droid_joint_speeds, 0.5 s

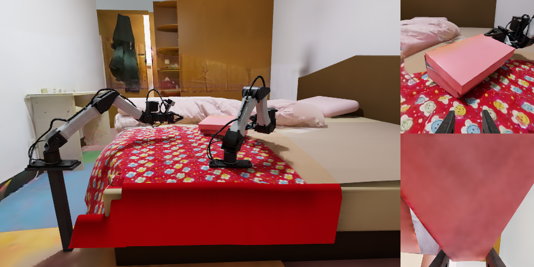R joints -44 128 60 75 -81 -95, 424 -583 122, 79 62 2, -13 14 98, 36. L joints -48 147 110 34 29 1, 406 -157 146, 23 -97 -5, -97 -23 2, 27. Camera -961 -251 404, 97 -2 -26, -2 -100 0

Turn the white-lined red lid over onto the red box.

[0.01, 0.08, 0.06, -0.05, 0.01, 0.01, 0.68, 0.00, 0.00, 0.00, 0.00, 0.00, 0.00, 0.71]
